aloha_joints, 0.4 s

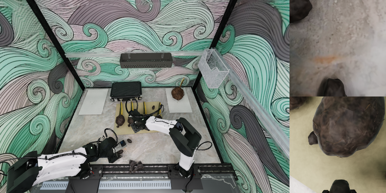R joints 49 102 64 -25 5 11, 284 1 68, 37 29 -88, 60 -80 -1, 19. L joints -56 58 14 -16 4 4, 113 115 15, 23 -45 -86, -88 -48 2, 58. Camera -128 -67 880, 65 0 -76, -1 -100 -1
[-0.979, 1.019, 0.241, -0.271, 0.065, 0.068, 0.63, 0.861, 1.782, 1.117, -0.428, 0.082, 0.194, 0.21]

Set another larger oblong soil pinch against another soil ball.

[-0.986, 1.036, 0.240, -0.227, 0.038, 0.056, 0.47, 0.861, 1.782, 1.117, -0.428, 0.082, 0.194, 0.15]
